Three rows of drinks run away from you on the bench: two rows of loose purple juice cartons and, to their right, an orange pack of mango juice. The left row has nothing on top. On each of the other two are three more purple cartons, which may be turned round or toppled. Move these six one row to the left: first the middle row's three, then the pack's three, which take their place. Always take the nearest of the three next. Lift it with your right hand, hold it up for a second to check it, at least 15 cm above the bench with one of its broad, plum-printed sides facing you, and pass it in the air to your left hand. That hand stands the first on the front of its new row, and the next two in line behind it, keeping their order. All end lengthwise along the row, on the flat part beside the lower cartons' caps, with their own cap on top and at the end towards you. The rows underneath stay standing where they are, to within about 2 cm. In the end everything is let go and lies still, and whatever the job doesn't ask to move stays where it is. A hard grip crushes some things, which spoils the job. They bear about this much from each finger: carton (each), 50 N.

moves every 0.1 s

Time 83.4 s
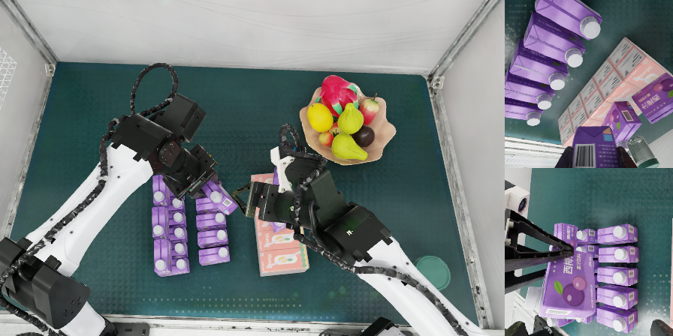C566 R500673309434563541573566517079 L479683320538593500571471564029

R519506495530501491491 L490511484508514515500
R520506496530502491491 L490512484508514515500
R520506497530502491491 L489511484508514516500
R520506497530502491491 L489511486508514516500
R520506497529503491491 L489510487509514515500
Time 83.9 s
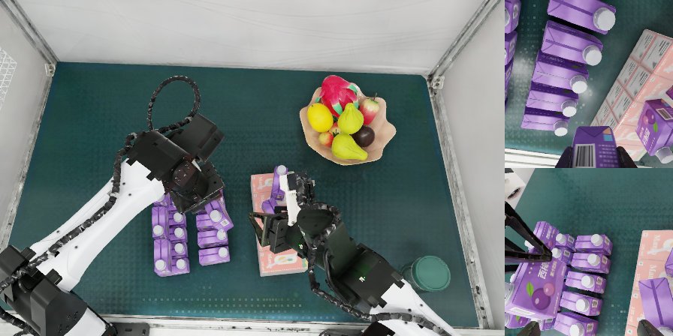C566 R508680303440555558579548538062 L479687313524597503586478547029

R521505496529503491493 L489511486509513516500
R521505496529503491500 L489510487509513516500
R522505496529503491500 L490509488509513515500
R522506496529503492500 L489510489509513515500
R522506496529504492500 L488511489510513516500
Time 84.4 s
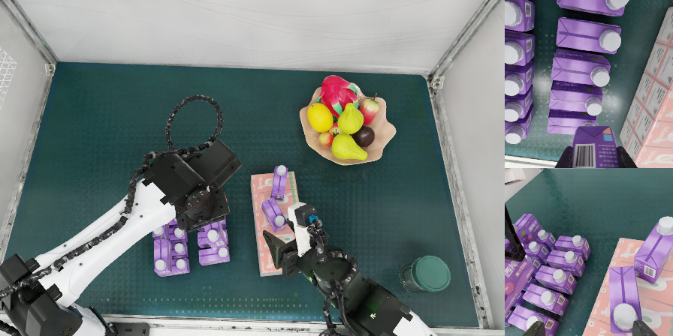C566 R515686298444541572583523552057 L479691306509599507595489529029

R521504495528504493500 L490511490510513515500
R520502494528504494500 L492511491510513514500
R515502498523504497500 L493513494509510511500
R511504503517505500500 L493515497508507508500
R506503507512505501500 L493515499506504506500
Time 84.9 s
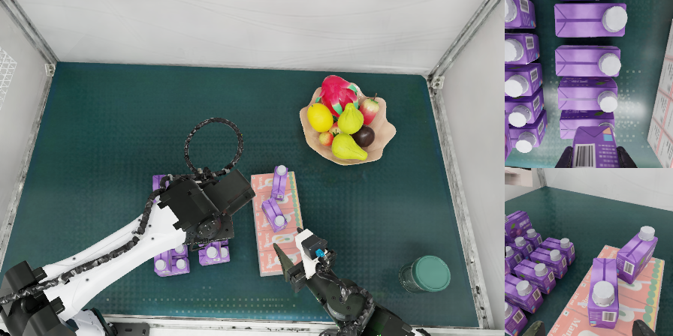C566 R520691295445525580583502556057 L479696300501599514599497514029

R504501506509505502500 L493511502506502504500
R502500505506504502500 L494507503505501504500
R502501504503504502500 L493505503504501503500
R503504504501504500500 L492505502504500504500
R503508504500504499500 L490506501503500504500
